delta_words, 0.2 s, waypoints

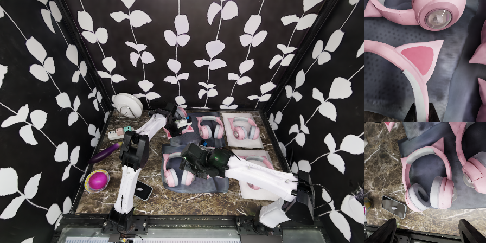R 48 706 316, -29 88 38, 90 38 -21, 79. L -1 815 583, 44 88 18, 33 3 -95, 15. Camera 897, 1 77 64, 100 -2 0

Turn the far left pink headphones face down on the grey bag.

R left 8 up 24 away 19 tipaway 10 tipleft 15 open 1 L right 1 up 55 near 3 tipnear 3 ccw 11 tipright 10 close 15
